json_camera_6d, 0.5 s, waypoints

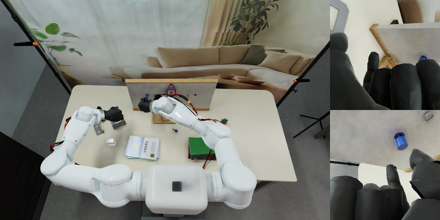R -119 -59 1295, 10 -29 95, 99 -4 -11, 31, tips -9 -133 192, -6 -170 191, -20 -127 109, -5 -129 101, 11 -124 92. L -314 26 1275, -12 5 99, 94 -32 13, 36, tips -28 113 192, -29 158 187, -34 122 110, -15 126 104, -3 128 97. Camera 1277, -2 -52 -85
{"right": {"position": [-0.119, -0.059, 1.295], "rotation": [-0.070, -0.958, -0.280, 0.993, -0.040, -0.112], "gripper": 0.031, "thumb": [-0.009, -0.133, 0.192], "index": [-0.006, -0.170, 0.191], "middle": [-0.020, -0.127, 0.109], "ring": [-0.005, -0.129, 0.101], "little": [0.011, -0.124, 0.092]}, "left": {"position": [-0.314, 0.026, 1.275], "rotation": [-0.328, -0.945, 0.003, 0.937, -0.325, 0.132], "gripper": 0.036, "thumb": [-0.028, 0.113, 0.192], "index": [-0.029, 0.158, 0.187], "middle": [-0.034, 0.122, 0.110], "ring": [-0.015, 0.126, 0.104], "little": [-0.003, 0.128, 0.097]}}

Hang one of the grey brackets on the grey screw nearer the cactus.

{"right": {"position": [-0.118, -0.075, 1.315], "rotation": [-0.071, -0.957, -0.282, 0.992, -0.040, -0.117], "gripper": 0.035, "thumb": [-0.008, -0.133, 0.191], "index": [-0.006, -0.170, 0.191], "middle": [-0.020, -0.127, 0.109], "ring": [-0.005, -0.129, 0.101], "little": [0.011, -0.124, 0.092]}, "left": {"position": [-0.384, 0.049, 1.281], "rotation": [-0.400, -0.911, 0.104, 0.908, -0.377, 0.185], "gripper": 0.035, "thumb": [-0.028, 0.113, 0.192], "index": [-0.029, 0.158, 0.187], "middle": [-0.034, 0.122, 0.110], "ring": [-0.015, 0.126, 0.104], "little": [-0.003, 0.128, 0.097]}}
